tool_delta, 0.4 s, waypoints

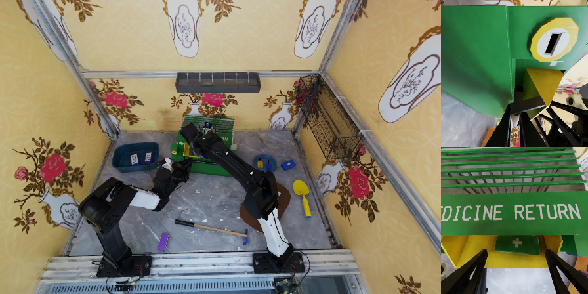R -55 681 554, 7 77 63, 99 2 -13, 91. L -142 747 536, 47 8 88, 2 -100 8, 12. Camera 895, 1 77 64, 100 -1 0

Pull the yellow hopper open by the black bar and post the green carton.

R506506458498499499501 L500500500500500500497
